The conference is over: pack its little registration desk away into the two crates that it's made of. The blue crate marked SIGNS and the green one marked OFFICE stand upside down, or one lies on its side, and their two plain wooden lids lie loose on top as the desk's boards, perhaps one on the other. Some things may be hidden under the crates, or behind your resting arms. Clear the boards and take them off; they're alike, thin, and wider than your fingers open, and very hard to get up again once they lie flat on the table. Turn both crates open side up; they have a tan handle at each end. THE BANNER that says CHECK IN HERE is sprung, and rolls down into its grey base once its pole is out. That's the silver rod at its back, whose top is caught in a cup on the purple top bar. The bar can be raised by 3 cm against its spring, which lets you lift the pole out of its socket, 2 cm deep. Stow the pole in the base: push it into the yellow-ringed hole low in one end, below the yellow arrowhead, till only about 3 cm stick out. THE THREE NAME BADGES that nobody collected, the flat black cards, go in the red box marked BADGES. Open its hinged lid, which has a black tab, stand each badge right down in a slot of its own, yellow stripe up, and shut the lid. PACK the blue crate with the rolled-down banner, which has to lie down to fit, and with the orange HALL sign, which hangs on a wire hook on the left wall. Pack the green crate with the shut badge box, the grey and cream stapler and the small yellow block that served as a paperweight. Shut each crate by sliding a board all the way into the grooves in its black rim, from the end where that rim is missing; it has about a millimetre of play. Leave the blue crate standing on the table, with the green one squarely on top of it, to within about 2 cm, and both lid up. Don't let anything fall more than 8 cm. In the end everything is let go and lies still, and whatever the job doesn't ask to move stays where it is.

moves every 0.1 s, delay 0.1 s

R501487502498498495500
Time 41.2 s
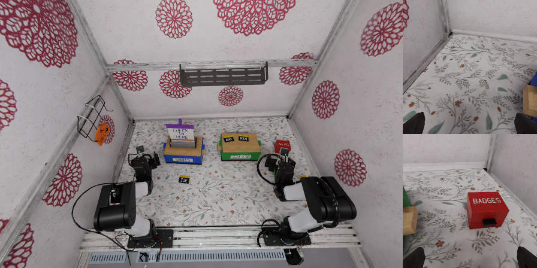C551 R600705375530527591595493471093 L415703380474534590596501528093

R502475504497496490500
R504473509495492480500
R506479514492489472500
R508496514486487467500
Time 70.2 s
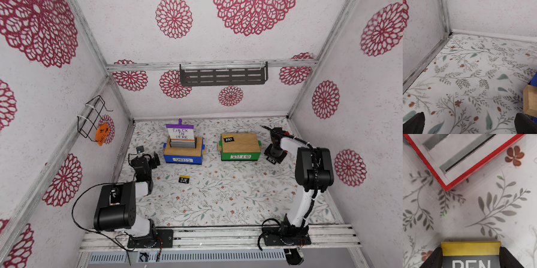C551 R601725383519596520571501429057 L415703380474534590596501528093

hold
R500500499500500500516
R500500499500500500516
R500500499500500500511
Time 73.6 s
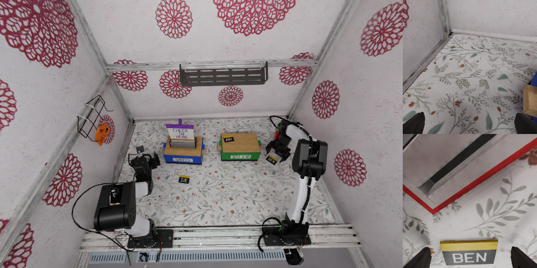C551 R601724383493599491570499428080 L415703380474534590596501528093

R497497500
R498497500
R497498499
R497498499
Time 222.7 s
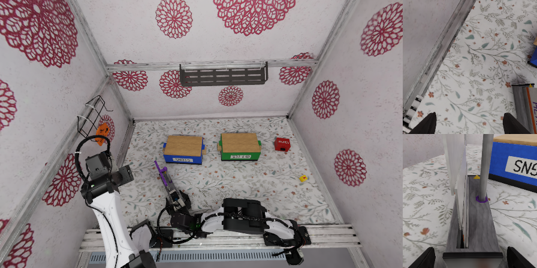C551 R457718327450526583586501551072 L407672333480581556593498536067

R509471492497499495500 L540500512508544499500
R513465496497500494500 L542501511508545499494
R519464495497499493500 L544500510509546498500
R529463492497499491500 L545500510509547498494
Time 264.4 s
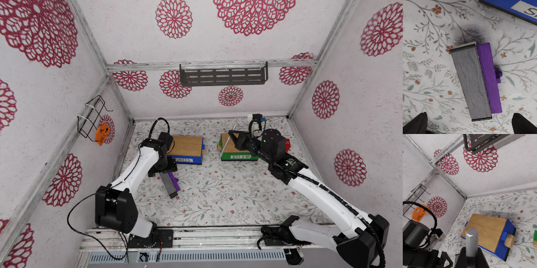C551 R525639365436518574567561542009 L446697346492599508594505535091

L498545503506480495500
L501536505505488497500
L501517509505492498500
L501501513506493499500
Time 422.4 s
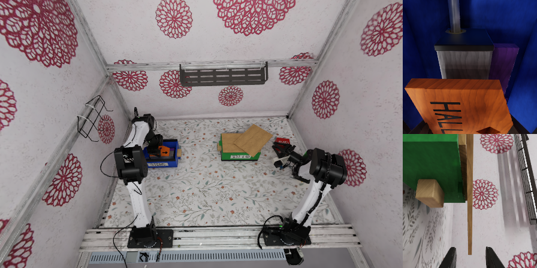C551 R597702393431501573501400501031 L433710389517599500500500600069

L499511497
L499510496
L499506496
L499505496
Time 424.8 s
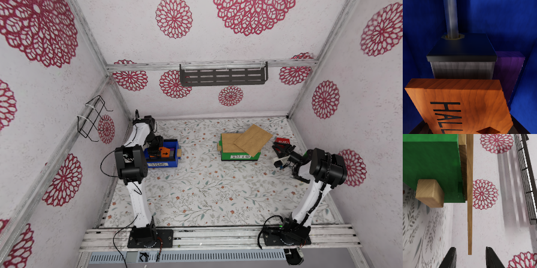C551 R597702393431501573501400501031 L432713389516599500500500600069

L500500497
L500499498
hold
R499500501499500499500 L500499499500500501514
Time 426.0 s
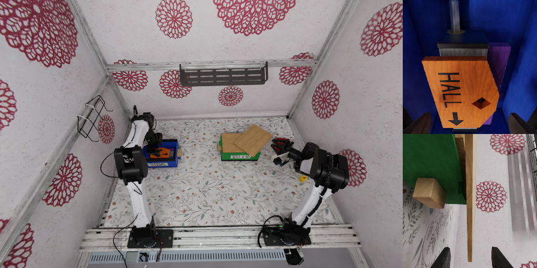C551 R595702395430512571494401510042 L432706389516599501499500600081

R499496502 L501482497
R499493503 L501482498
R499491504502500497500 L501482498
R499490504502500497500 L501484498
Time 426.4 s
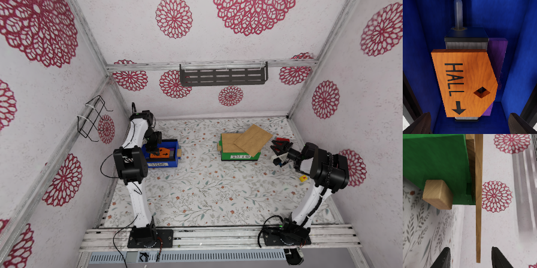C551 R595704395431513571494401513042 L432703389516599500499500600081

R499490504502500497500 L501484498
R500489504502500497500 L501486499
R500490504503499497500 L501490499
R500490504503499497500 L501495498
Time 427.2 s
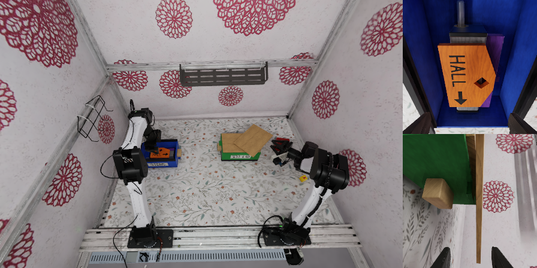C551 R595704396431515571493401514042 L432699389515599501499500600081

R499490502503499498500 L501497500
R499490502503499498500 L501497500
R499490502503499498500 L501497500
R499490502503499498500 L501497500
R499490502503500498500 L501497500
R499490502503500499500 L501497500
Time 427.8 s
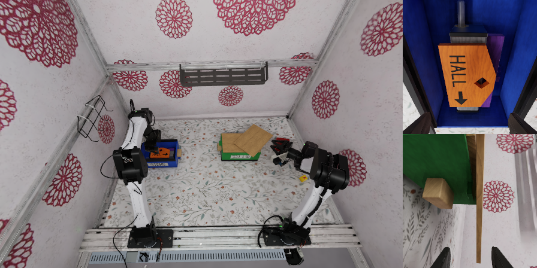C551 R595703396431515571492401513042 L432699389515599501499500600081

R499492502 L501497500
R499493502 L501497500
R499494501 L501498501
R499494501
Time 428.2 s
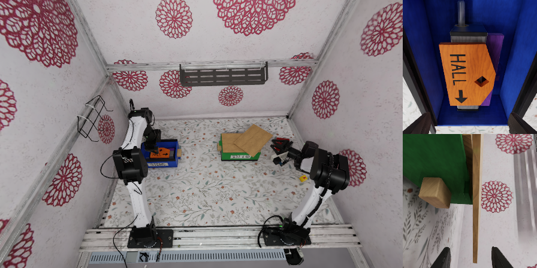C551 R595703396431515571491401512042 L432698388515599501499499600081

R499495501
R499495501
R499495501
R499495501 L501502500
R499495501 L501502500
R499495501 L501502500
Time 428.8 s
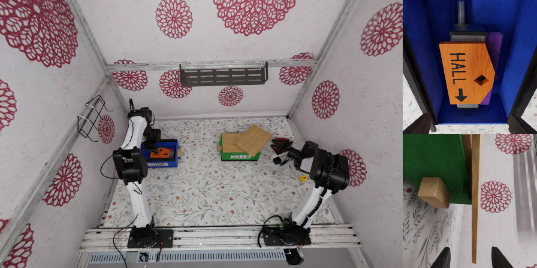C551 R595702396431514571491401512042 L432698389516599501500499600081

R500496501 L501502500
R500497500 L501502500
L501502500
L501502500
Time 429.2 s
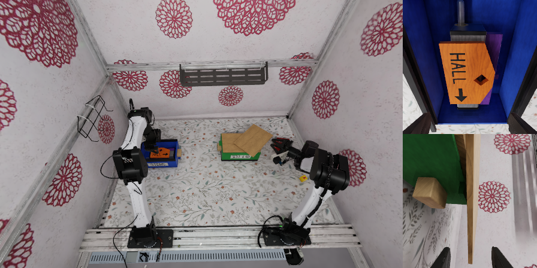C551 R595701396431514571491401511042 L432698389516599501500499600081

L501502500
L501502500
R499501501 L500502500
R497502505501500501500
R494503509502500502500
R490505513504500504500
R488509515504500505500
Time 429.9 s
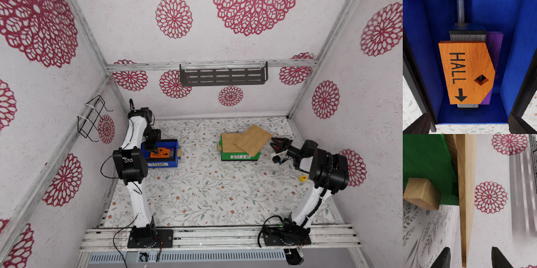C551 R593699398430511571492401507042 L432698389516599501500499600081

R488511514504500507500
R488506512505501507500
R491502510506501506500
R494501507505501505500
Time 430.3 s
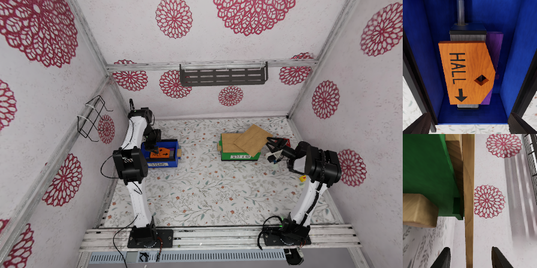C551 R587702401429504570498400504042 L432698389516599501500499600081

R498502505503501503500
R502504504
R503507504
R502509504
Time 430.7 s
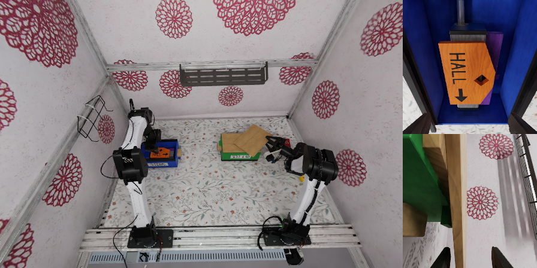C551 R586699401429500570500400499042 L432698389516599501500499600081

R502511503
R502512503
R502512503
R502512503
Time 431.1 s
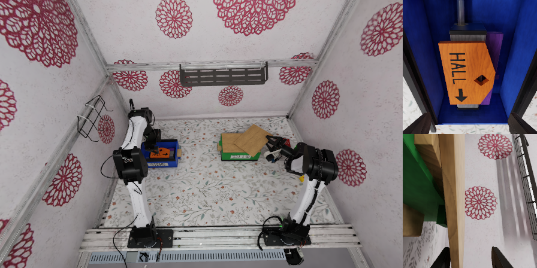C551 R586699401429499570500400499042 L432698389516599501500499600081

R502513503
R502512503
R502511503
R502509502
R502508502
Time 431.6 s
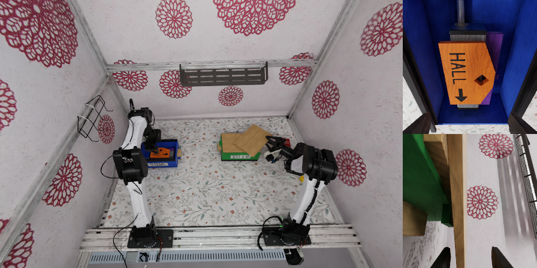C551 R587700402429499570500400499042 L432698389516599501500499600081

R502509502
R502509502
R502509502
R502509502
R502509502
R501507502
R501504501
hold
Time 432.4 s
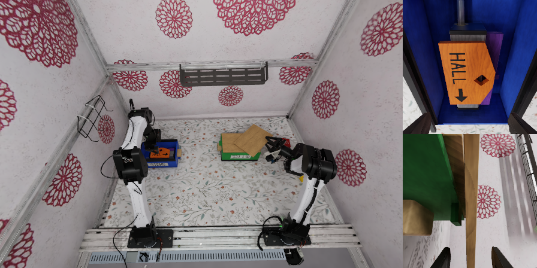C551 R587702402429500571501400501042 L432698389516599501500499600081

hold
hold
R500501500500500500460
R500500500500500500460
R500500500500500500481
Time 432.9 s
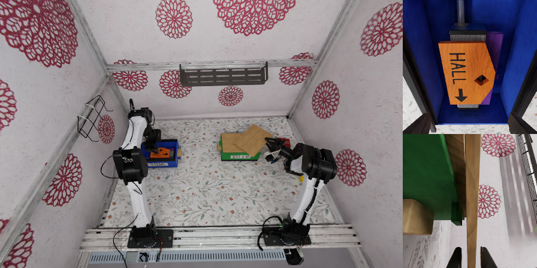C551 R587702402429500571501400501006 L432698389516599501500499600081

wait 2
R500500500500500500495
R500489500
R500479500
R500466500
R500453499
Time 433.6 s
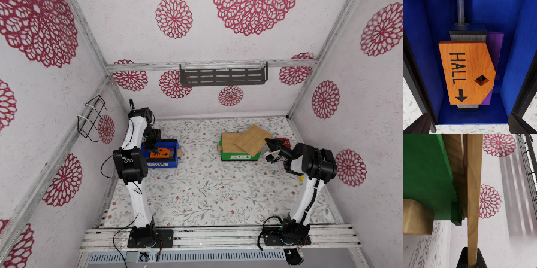C551 R587701402429501571502400503006 L432698389516599500500500600081

R499438499
R499432498
R491437496501502500495
R483444494500504500495
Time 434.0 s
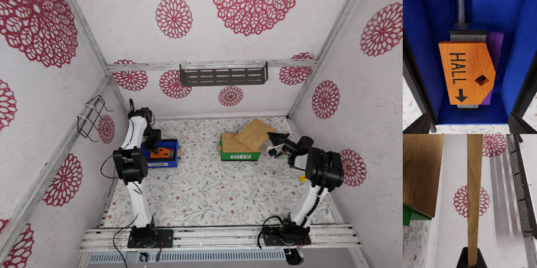C551 R587683402430500571500400500006 L432698389516599500500500600081

R470463490499507501495
R462480487499510501495
R465492488498511502495
R468494490499514501495
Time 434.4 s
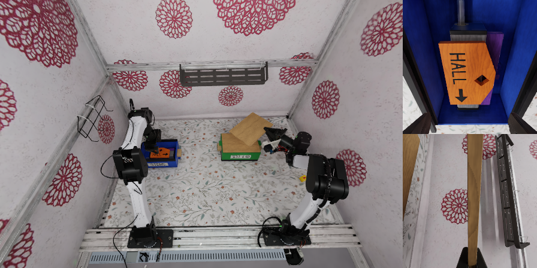C551 R574676399433501574501400502006 L432698389516599500500500600081

R471489491502516501495
R471486490503516500495
R470483489505516500495
R471482490505518500495
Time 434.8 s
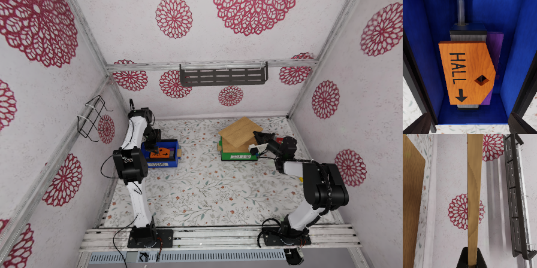C551 R561678395441504581500400506006 L432698389516599500500500600081

R474483490505518501495
R474483490505518501495
R475483490505519502495
R476482490506518502495
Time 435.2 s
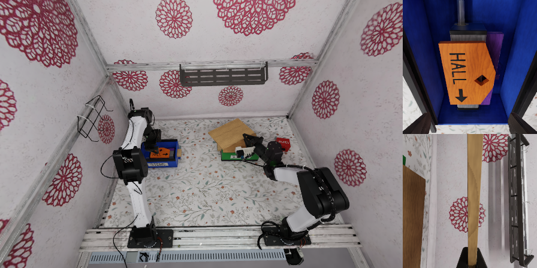C551 R547679392451506587499400506006 L432698389516599500500500600081

R476480489506518502495
R477479490506519503495
R479478491506519503495
R477477492507519504495
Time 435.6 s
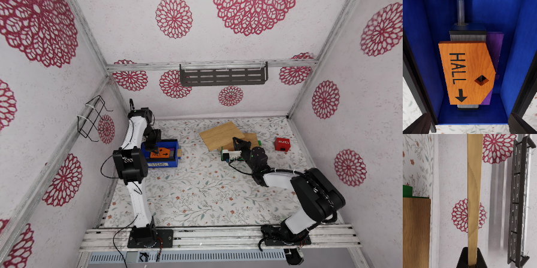C551 R533680386461508592497400507006 L432698389516599501500499600081

R476476494507520505495
R476478495506519505495
R475479494505519505495
R475479494505519505495
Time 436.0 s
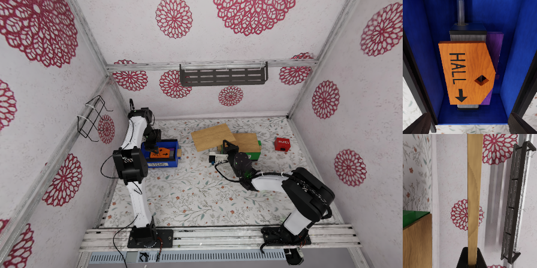C551 R520679383473506596496400505006 L432698389516599501500499600081

R476480494505518506495
R476488493505518505495
R476494492504518505495
R485495494504515505495
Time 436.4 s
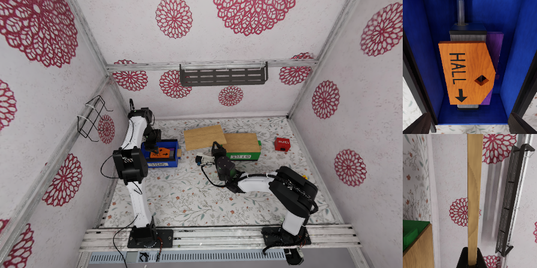C551 R507680380488504599495400504006 L432698389516599501500499600081

R489502495504513506495
R492509497504512507495
R495504499504509507495
R497510498504506508495
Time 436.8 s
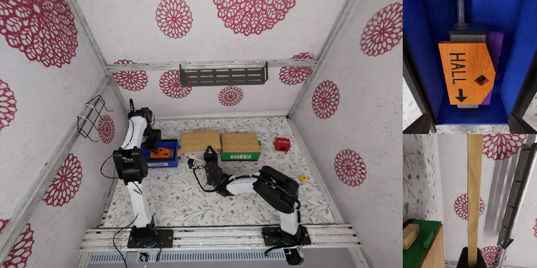C551 R503688378496505600492400505006 L432698389516599501500499600081

R500510499505504509495
R501513501506503510495
R500507500505502509495
R500503499505501509495
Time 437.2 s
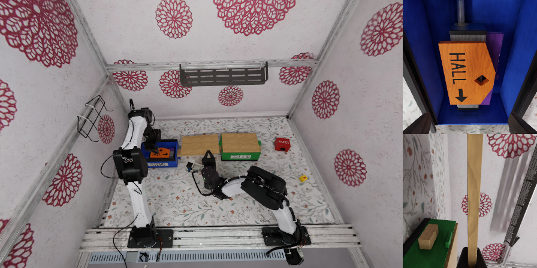C551 R503698379499506600492400505006 L432698389516599501500499600081

R500498499506501509495
R500500499505501509495
R501503499504501507495
R501500499504500507495
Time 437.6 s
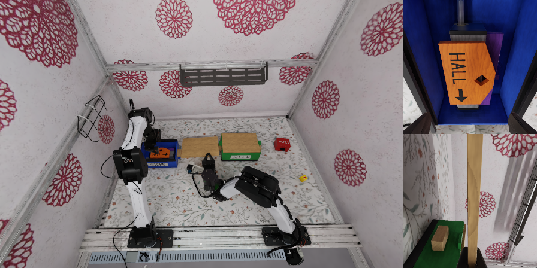C551 R503702378500504600494400504006 L432698389516599501500500600081

R500496499505500507495
R500496499504500507495
R500497499504500506495
R500497499504500506495
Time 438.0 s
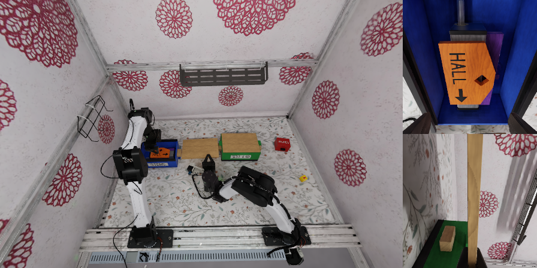C551 R503705378500504600495400504006 L432698389516599501500500600081

R500496499504500506495
R500493499504500506495
R500489499504500506495
R500487499504500506495
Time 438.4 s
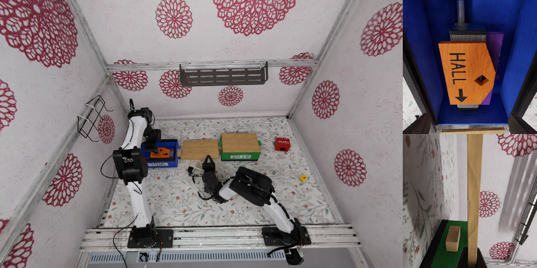C551 R503707378500503600496400503006 L432698389516599501500500600081

R499488499503500505495
R500488499503500505495
R500489499503500505495
R500489499503500505495
R500489499503500505495
R500489499503500505495
R500489499503500505495
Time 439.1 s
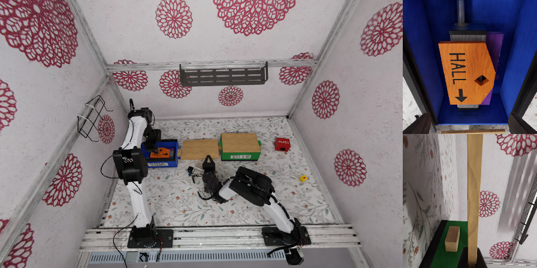C551 R503706378500503600497400503006 L432698389516599501500500600081

R500489499503500504495
R500491499502500503495
R500493500
R500495500
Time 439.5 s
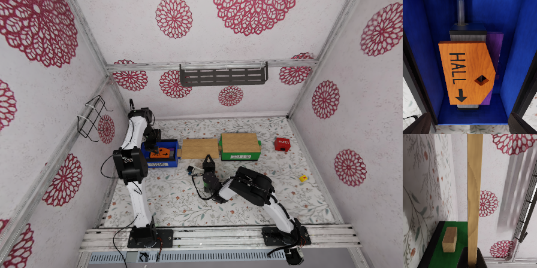C551 R503705378500501600499400501006 L432698389516599500500500600081

R500495500
R500495500
R500495500
R500495500
R500495500
R500495500
R500495500
R500495500
R500496500
R500496500
R500496500
R496497500
R493499500
R493499500
R491500501501499501495
R491504501
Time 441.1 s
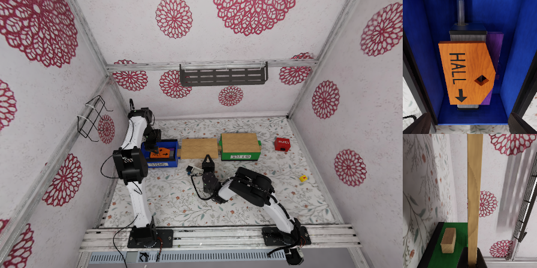C551 R501704378499500600501400500006 L432698389516599500500500600081

R491505501
R490509501
R490512501499499499495
R491515502
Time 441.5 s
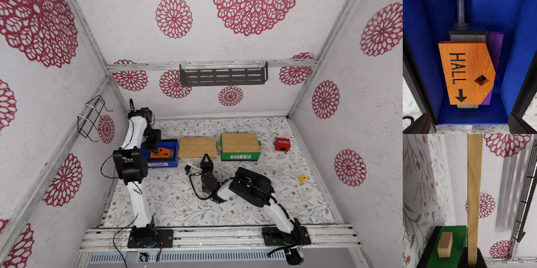C551 R499702378499499600504400499006 L432698389516599500500500600081

R494517502498499497495
R496517501498499497495
R497517501498500497495
R497516501498500497495
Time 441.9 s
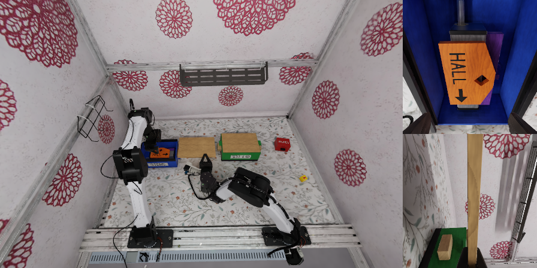C551 R498702378499498600504400499006 L432698389516599500500500600081

R497516501498500497495
R497515501498499497495
R497515501498499497495
R497516501498499497495
R497516501498499497495
R497516501498499497495
R497516501498499497495
R497516501498499497495
R497513501499499497495
R497507501
R497501501
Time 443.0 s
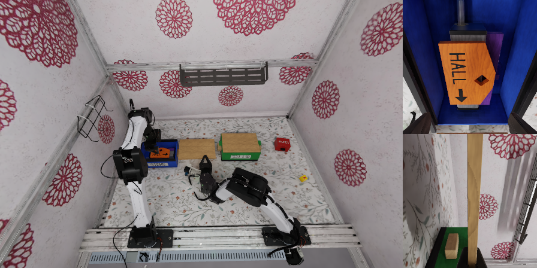C551 R498706378499500600501400500006 L432698389516599500500500600081

R497498501
R497498501
R498499500
hold
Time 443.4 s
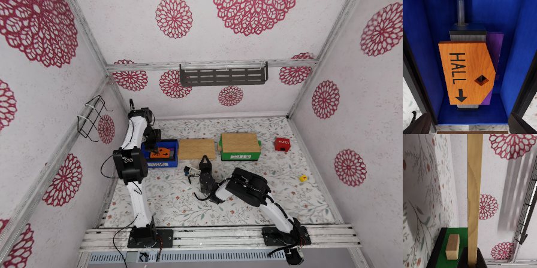C551 R498706378499500600502400500006 L432698389516599500500500600081

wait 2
R497500502
R496499503500498499495
R495499504500497498495
R495499505500496498495
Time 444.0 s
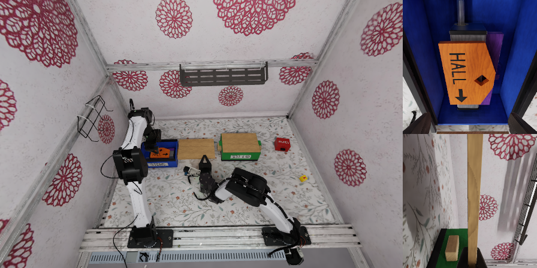C551 R497706378498500600501400500006 L432698389516599500500500600081

R496499505500497498495
R498499504
R499500503
R501501503
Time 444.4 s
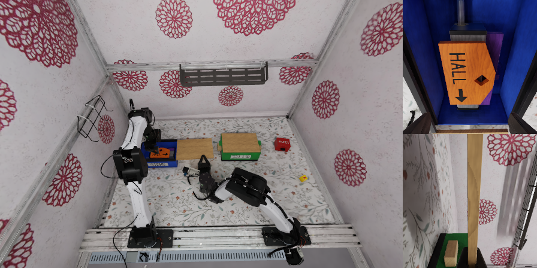C551 R495705378494499600501400499006 L432698389516599500500500600081

R501501503
R501501503
R501501503
R501501503
R501500503
R502501502
R502501502
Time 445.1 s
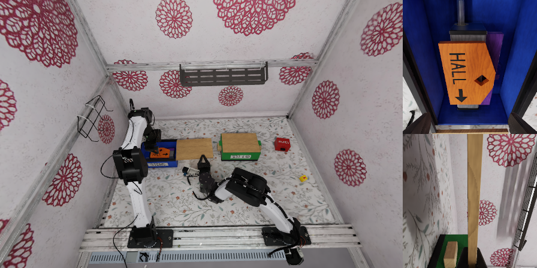C551 R495705379494499600501400499006 L432698389516599500500500600081

R502501502
R502501502
R502501502
R502501502
R502501502
R502501502
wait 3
